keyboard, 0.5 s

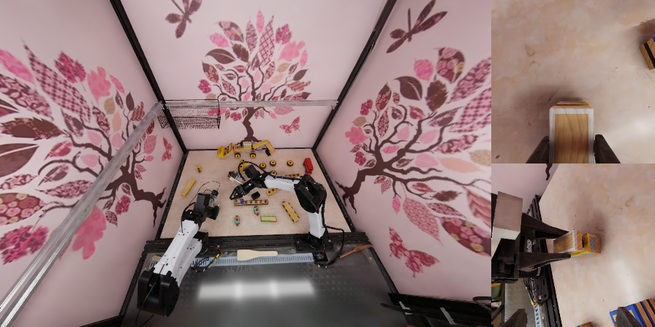R -68 757 378, -80 50 -33, 24 78 58, 68. L -183 812 323, 18 86 49, 94 -1 -33, 31. Camera 871, 0 77 64, 100 0 0

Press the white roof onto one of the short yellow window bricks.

R> x1 L> d1 f6 x31
